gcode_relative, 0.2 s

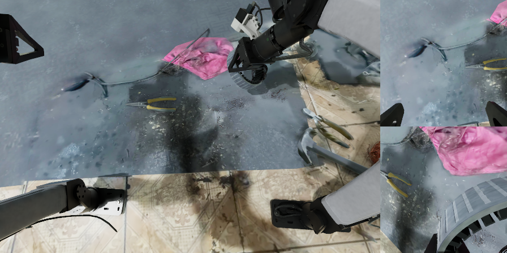R 381 -91 129, 9 52 -85, 43 -79 -44, 17. L 271 349 303, 48 -1 -88, -2 -100 0, 92. Camera 52 1 539, 33 5 -94, 6 -100 -3

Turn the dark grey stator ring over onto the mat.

T1 G91 G1 X-22.6 Y10.5 Z10.3 A6.6 B2.0 C-0.3 S0.0
